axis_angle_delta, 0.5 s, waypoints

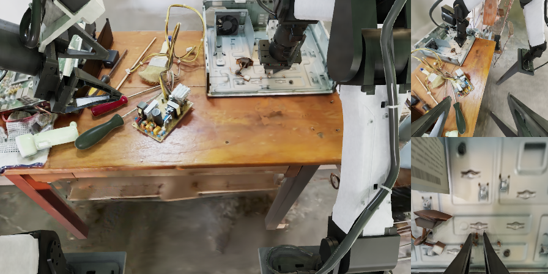R 516 -210 18, 31 1 -95, 2 -100 0, 16. L 249 130 251, 24 -78 -58, -95 -31 2, 91. Camera -82 0 548, 58 -4 -81, -4 -100 2

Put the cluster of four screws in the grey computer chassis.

right position: -0.4 -1.2 3.3; rotation: -0.58 0.05 -0.81 0.8; gripper: 1.8
left rotation: -0.69 0.15 -0.71 0.1; gripper: 9.2
